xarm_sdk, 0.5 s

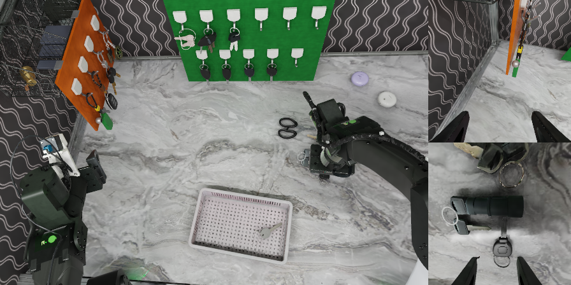R 341 -171 40, 13 2 -99, -9 -100 -3, 41. L 279 399 217, 86 28 -44, 31 -95 0, 68. Camera -3 -1 868, 44 13 -89, 7 -99 -11
right.set_servo_cartesian([341.1, -171.2, 39.6, -178.4, -7.5, -5.2])
right.set_gripper_position(390)
left.set_servo_cartesian([279.2, 398.8, 217.1, 179.5, -63.9, 18.4])
left.set_gripper_position(637)

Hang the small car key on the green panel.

right.set_servo_cartesian([335.4, -175.9, 20.2, -179.8, -4.6, -6.3])
right.set_gripper_position(398)
left.set_servo_cartesian([279.1, 399.0, 216.9, 179.5, -63.9, 18.4])
left.set_gripper_position(635)
